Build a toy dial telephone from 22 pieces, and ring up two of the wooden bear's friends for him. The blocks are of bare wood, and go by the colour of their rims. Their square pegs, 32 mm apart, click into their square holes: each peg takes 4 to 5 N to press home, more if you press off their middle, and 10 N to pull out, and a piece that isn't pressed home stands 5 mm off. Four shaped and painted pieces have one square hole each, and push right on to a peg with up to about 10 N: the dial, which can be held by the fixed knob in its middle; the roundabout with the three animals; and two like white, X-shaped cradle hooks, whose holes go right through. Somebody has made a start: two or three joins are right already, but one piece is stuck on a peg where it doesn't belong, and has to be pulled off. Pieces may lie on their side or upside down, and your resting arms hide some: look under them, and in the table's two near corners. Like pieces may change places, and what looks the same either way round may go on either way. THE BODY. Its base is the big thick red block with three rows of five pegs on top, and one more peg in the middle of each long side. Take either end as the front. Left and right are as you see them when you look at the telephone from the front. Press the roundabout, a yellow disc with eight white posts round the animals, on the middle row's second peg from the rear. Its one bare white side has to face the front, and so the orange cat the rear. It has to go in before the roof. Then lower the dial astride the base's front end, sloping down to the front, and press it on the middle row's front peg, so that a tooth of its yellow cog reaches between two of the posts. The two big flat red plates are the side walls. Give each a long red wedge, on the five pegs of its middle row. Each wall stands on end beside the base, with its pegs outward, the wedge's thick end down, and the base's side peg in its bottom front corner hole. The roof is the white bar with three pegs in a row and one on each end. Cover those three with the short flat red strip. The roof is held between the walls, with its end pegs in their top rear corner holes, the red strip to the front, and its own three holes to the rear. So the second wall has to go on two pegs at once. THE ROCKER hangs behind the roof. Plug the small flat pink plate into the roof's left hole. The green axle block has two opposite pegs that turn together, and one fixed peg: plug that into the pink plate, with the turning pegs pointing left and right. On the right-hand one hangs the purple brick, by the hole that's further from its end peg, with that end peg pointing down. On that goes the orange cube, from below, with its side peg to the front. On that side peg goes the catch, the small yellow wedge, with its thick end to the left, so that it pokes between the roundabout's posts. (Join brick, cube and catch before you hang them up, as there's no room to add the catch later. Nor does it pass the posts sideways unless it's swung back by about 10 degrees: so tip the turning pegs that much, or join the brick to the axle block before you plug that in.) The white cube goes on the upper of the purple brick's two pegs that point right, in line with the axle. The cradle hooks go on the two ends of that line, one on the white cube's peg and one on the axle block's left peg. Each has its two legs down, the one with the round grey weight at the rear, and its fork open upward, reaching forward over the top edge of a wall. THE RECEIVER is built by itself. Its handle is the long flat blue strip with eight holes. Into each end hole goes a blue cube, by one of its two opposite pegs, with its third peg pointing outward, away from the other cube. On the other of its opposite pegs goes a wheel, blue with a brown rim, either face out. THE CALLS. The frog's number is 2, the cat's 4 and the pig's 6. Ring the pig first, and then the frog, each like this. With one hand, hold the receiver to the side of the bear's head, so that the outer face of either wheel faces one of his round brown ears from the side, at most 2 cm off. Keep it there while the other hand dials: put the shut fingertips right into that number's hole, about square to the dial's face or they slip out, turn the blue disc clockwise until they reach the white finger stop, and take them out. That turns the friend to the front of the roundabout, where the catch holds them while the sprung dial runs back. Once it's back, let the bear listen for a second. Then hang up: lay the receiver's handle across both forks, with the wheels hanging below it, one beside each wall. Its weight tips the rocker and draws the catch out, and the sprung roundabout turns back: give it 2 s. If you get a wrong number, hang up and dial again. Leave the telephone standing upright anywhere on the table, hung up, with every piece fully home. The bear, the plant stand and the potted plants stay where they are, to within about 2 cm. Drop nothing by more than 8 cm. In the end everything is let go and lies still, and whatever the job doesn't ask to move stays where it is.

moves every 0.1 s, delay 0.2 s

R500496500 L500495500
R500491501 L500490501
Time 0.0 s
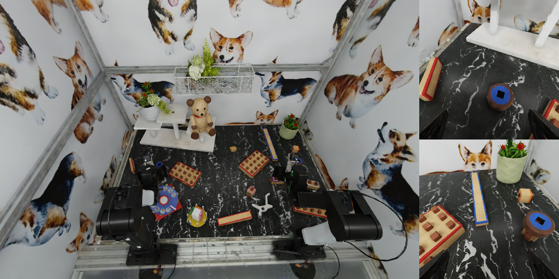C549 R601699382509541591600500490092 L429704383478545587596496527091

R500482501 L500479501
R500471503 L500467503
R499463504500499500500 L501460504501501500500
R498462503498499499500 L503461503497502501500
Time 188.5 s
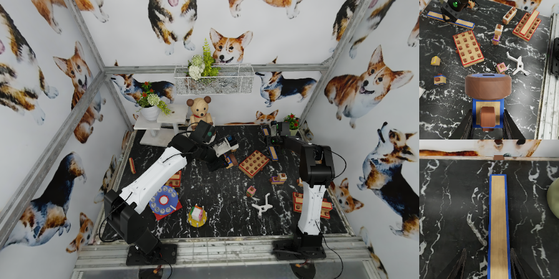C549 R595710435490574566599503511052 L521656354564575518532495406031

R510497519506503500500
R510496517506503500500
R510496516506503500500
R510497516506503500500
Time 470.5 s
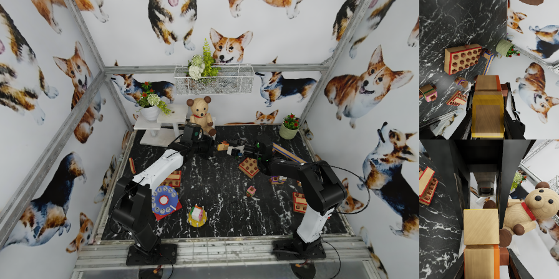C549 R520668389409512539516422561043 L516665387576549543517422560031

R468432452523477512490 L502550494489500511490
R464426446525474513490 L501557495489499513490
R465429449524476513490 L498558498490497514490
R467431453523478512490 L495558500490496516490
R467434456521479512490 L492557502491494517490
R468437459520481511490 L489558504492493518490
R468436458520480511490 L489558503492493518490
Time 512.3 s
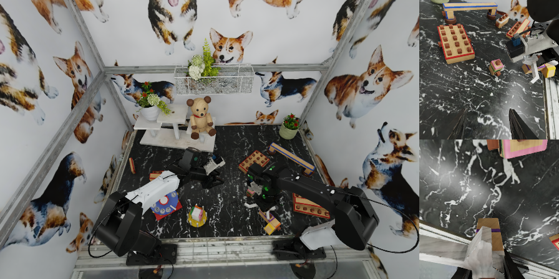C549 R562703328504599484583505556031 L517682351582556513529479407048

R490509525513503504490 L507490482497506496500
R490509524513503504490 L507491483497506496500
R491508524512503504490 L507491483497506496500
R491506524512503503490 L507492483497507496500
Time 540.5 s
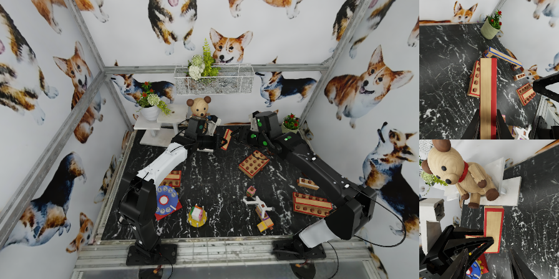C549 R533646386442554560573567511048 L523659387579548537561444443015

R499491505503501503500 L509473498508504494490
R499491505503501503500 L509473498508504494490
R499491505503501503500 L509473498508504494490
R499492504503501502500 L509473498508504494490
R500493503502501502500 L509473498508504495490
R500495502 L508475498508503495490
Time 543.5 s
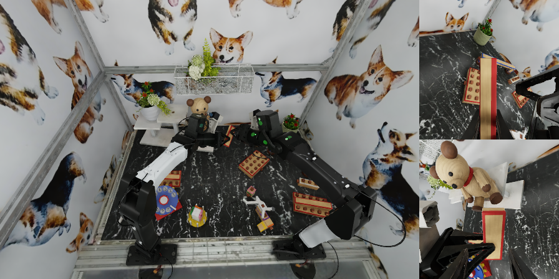C549 R532643387441551562572569512048 L525653386583542537556445438015

L499497500
L500497500
L499497500
L500497500
L500497500
L500497500
L499497500
L499497500
L499497500
L500497500
L500498500
L500498500
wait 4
R497503505
R495506509501500500500
R492509513
R492509513
R494507510
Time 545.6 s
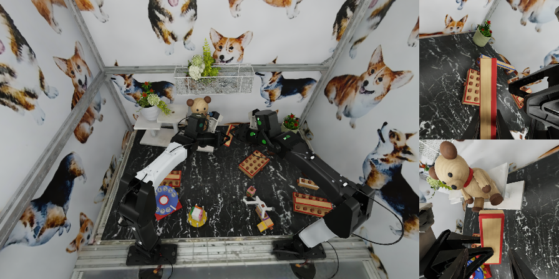C549 R532644388441551562572569512048 L525652386583542537556446437015

R495503508
R496501506
R496501506
R495503506
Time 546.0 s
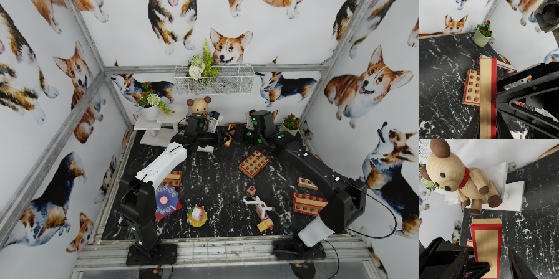C549 R530647392441552562572569511048 L525652386583542537556446437015

R495504506
R496503505
R497502503
R498500502
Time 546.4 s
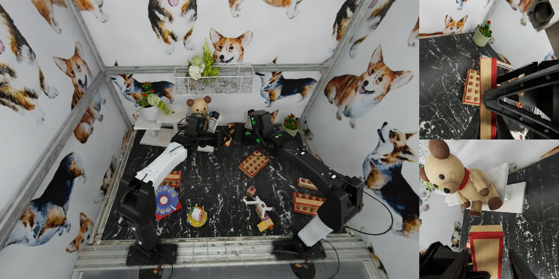C549 R528649394441551562572569512048 L525652386583542537556446437015

hold
hold
hold
R499501500500500500460
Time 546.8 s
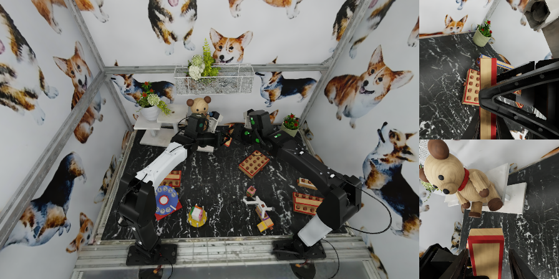C549 R528649394441551563571569512048 L525652386583542537556446437015

R499501500500500500460
R500501500500500500471
R500501500500500500471
R500501500500500500471
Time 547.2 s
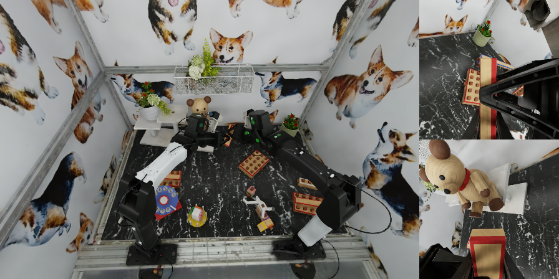C549 R528649394440550562571569512031 L525652386583542537556446437015

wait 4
L499501501500500500518
L499501501500499500518
L500500500500500500515
R500502499 L499501500
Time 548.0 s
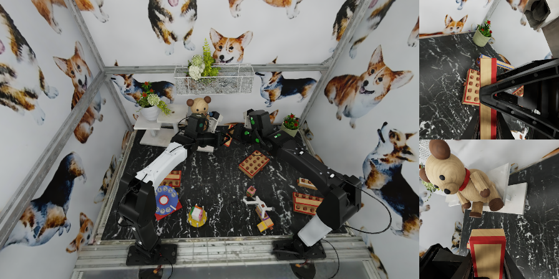C549 R528649394440550562571569512031 L525652386583542537556446437017

R501503499
R501503499
R501503499
R501503499
R501503499 L494499498
R501503499 L490497495
R501503499 L481492489
R501503499 L473489486
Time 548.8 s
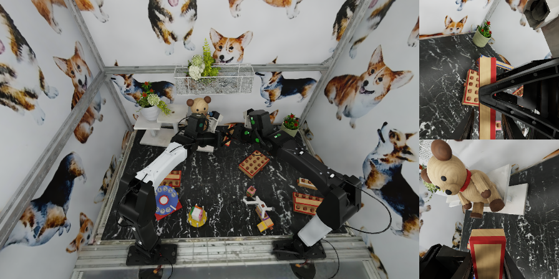C549 R528648395440550563571569513031 L525651386583541538555446436032

R510509503496503499490 L478487489
R519514507494506498490 L488489493496500501500
R537525513489512498490 L499496496495501502500
R549534516485517497490 L503497499495501502500
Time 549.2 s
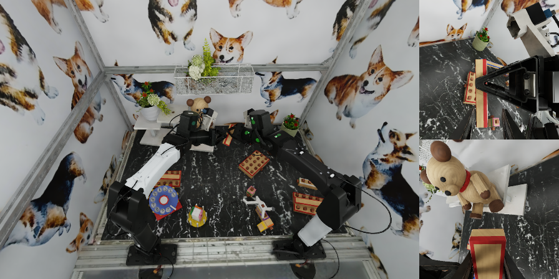C549 R529649395441550563571569512031 L519644383584538539555448435032

R557541515482520497490 L503502500496501502500
R559543512481521497490 L502509501495500502500
R560542506480521497490 L501515502494500502500
R560540503481521498490 L501515503494500502500
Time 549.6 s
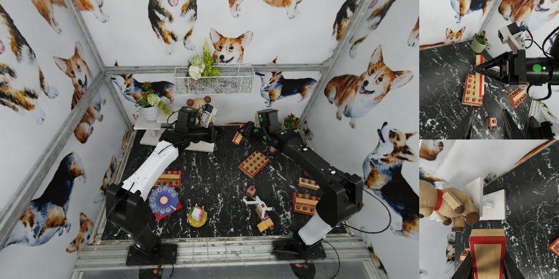C549 R544656401452558566572569492031 L519639383584538540554448434032

R560539499481521498490 L501515503495500502500
R560539495481521499490 L502514503495500502500
R559538491480522499490 L502514503495500502500
R559537488480522499490 L501514503495500502500
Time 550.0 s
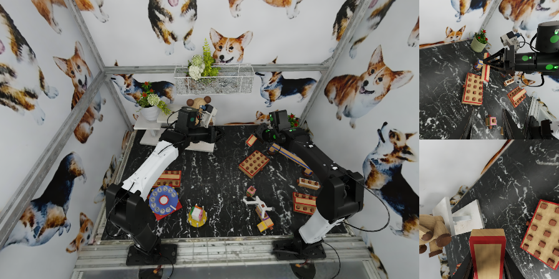C549 R564666404467569565568565466031 L519639383584538539555448434032

R558536484480522500490 L501514504495500502500
R557535481480522500490 L501514504495500502500
R556535476480522501490 L502513504495500502500
R554534473480522501490 L502513503496500502500
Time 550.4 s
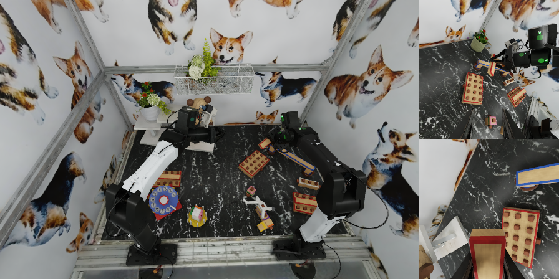C549 R583675403481578559557558441031 L519639382584539539555448435032

R552533469480522501490 L502513504496500502500
R550531467480522501490 L502513504496500502500
R548530464480522502490 L502513504496500502500
R546529461480522502490 L501513504496500502500
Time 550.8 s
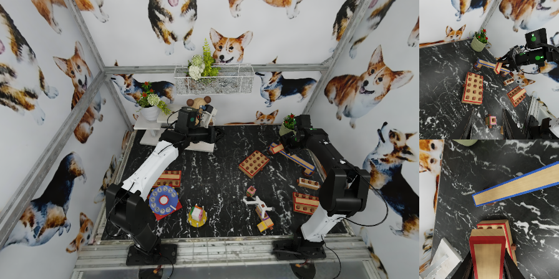C549 R601683397492586550540549422031 L519639382584539539555448435032

R544528457480522503490 L502513504496500502500
R541527455479522503490 L502513504496500502500
R538525452479522504490 L502513504496500502500
R536524450479522504490 L502513504496500502500
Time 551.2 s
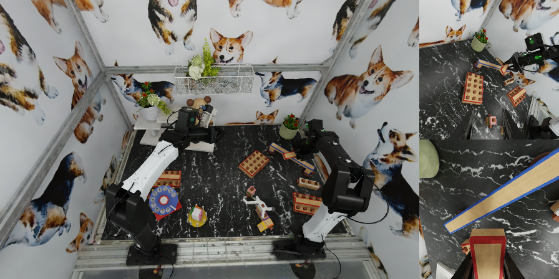C549 R615689390498592540521539410031 L519639382584539539555448435032

R532523447479522504490 L501513504496500502500
R530522446479522505490 L501512504496500501500
R524520448480521505490 L501508502497500501500
R519518450481519505490 L501504501
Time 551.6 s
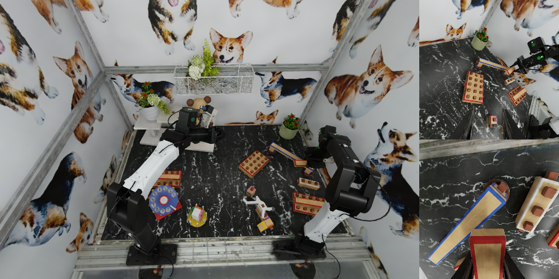C549 R629695379502597526498526403031 L519640383583540539555447435032

R511518457483514504490 L501503500
R506519463485511504490 L500503501
R500519473488507503490 L500503501
R497518479490504503490 L500503501
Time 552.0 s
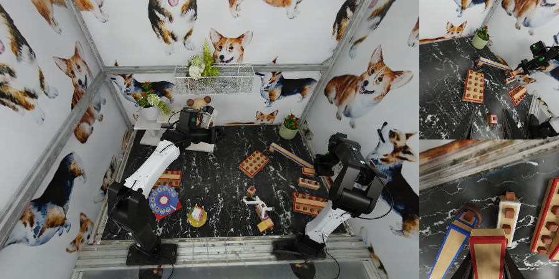C549 R638699368503599515478515404031 L519642383583541538555447436032

R496512485492502502490 L500502501
R497507488493501501490 L500502501
R498505488494501501490 L501502501
R497504488494501501490 L501503501
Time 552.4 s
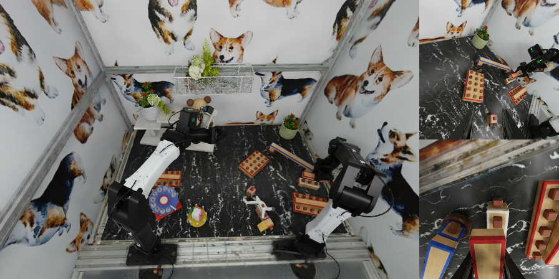C549 R639704364501600509473509404031 L519642383583541538555447436032

R497504487494501501490 L501503501
R497503487493501501490 L500503501
R497503487493501501490 L500503501
R497503487493501501490 L500503501
